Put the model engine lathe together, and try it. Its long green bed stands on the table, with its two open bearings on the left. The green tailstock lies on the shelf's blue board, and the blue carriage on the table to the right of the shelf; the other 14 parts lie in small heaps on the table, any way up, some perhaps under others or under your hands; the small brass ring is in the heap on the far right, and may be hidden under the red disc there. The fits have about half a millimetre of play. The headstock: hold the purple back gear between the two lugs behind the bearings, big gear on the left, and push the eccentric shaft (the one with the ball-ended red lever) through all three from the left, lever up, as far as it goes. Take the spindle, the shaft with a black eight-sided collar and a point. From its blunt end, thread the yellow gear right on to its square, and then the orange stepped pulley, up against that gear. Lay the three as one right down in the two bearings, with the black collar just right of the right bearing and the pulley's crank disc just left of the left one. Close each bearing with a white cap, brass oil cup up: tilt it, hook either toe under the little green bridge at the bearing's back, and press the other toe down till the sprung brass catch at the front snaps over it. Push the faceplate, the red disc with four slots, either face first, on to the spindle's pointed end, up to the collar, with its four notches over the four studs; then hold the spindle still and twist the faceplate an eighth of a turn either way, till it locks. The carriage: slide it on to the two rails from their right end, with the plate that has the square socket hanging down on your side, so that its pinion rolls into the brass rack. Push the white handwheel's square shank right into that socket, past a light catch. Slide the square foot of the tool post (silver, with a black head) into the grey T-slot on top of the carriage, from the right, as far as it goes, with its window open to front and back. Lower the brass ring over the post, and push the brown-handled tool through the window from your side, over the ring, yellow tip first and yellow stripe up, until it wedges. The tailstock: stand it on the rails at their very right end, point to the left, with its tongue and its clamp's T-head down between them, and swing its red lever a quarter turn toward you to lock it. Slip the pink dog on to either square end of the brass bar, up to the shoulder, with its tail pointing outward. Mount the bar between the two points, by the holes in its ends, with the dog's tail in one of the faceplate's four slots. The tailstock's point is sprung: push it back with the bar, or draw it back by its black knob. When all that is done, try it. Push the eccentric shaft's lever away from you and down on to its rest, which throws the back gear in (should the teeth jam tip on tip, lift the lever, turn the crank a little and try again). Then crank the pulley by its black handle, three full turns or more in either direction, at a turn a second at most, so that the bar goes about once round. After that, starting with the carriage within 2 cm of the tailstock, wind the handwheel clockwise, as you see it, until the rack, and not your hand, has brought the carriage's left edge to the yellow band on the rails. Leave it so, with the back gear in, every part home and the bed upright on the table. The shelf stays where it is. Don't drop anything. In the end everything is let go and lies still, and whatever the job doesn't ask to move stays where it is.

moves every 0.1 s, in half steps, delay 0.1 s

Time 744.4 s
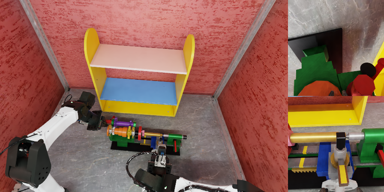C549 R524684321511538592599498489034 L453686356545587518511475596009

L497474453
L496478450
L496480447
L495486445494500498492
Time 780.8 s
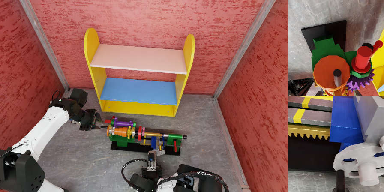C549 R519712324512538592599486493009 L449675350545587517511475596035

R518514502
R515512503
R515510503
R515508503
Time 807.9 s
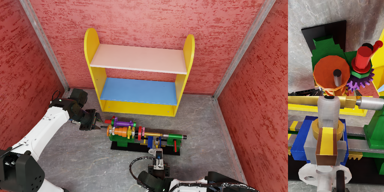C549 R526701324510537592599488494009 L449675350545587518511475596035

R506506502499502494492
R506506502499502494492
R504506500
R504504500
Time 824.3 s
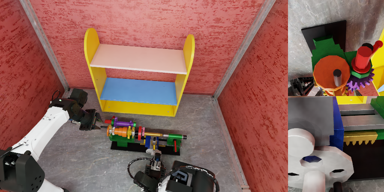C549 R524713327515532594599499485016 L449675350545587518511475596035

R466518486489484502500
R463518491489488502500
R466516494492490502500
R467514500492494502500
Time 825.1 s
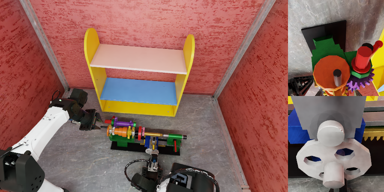C549 R518713326509534594599500490016 L449675350545587518511475596035

R473518497493496500500
R478518498493496500500
R488520497494496498500
R489520498492496497500
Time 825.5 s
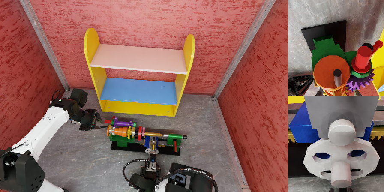C549 R516713326509534594600501490016 L449675350545587518511475596035

R489520498492496497500
R489518498494496498500
R491516496494496498500
R492512497
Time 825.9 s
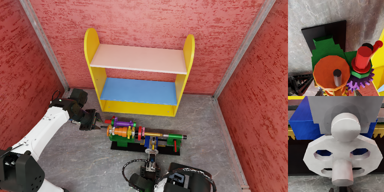C549 R516715326509536593600499491016 L449675350545587518511475596035

R494506498
R496502500
hold
hold
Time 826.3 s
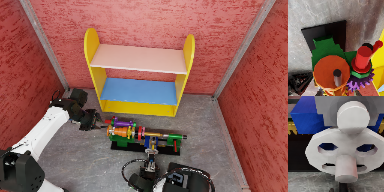C549 R515716325508537593600499492016 L449675350545587518511475596035

hold
hold
hold
R502500501500502500518
R502500501500502500518
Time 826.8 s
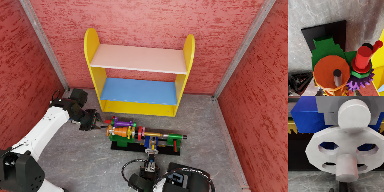C549 R515716325507537593600499492024 L449675350545587518511475596035

R502500501500502500510
hold
hold
hold
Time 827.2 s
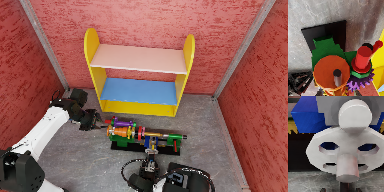C549 R515716325508537592600500492033 L449675350545587518511475596035

hold
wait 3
R529504485498508492500
R554508471495514485500
R552506474497514486500
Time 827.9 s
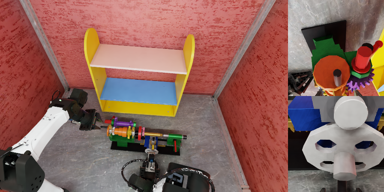C549 R517718324510540591599497490033 L449675350545587518511475596035

R539482461502510489500
R526470452503506495500
R520466454503504495500
R509464468507504500500
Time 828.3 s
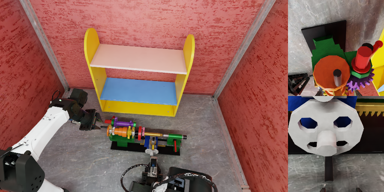C549 R519717317513541590599494489033 L449675350545587518511475596035

R502468482507502500500
R493470486508498503500
R489470488508498503500
R489470491509498504500
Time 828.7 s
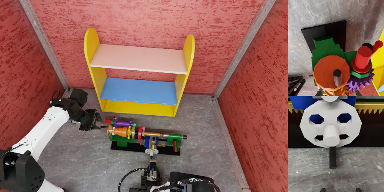C549 R517715314511541591599496489033 L449675350545587518511475596035

R490470494509498504500
R492472495508498503500
R491472496508498503500
R488470497509498504500
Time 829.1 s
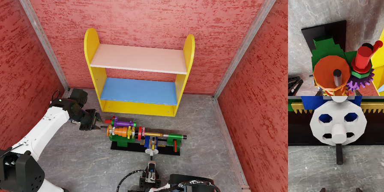C549 R515714312509541591600498491033 L449675350545587518511475596035

R492472497508498503500
R498474499508498503500
R502476501509500501500
R503476502507500500500
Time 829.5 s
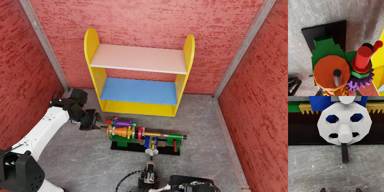C549 R514713312508541591600499492033 L449675350545587518511475596035

R503478502507500500500
R503478502507500500500
R503482502507500500500
R503488502
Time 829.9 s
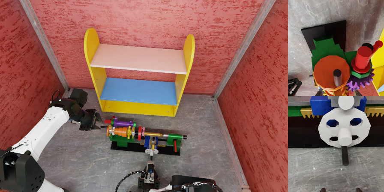C549 R513711312508539592600500492033 L449675350545587518511475596035

R504496500
hold
hold
hold
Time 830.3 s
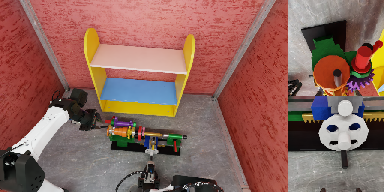C549 R514710312508537592600499492033 L449675350545587518511475596035

hold
hold
hold
hold
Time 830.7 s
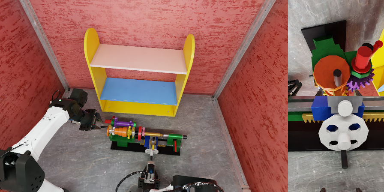C549 R514710312508537592600500492033 L449675350545587518511475596035

hold
hold
hold
hold
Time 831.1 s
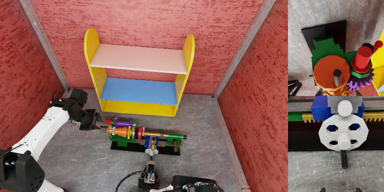C549 R514710312508537592600500492033 L449675350545587518511475596035

hold
hold
hold
hold
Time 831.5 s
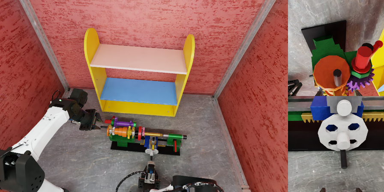C549 R514710312508537592600499492033 L449675350545587518511475596035

done
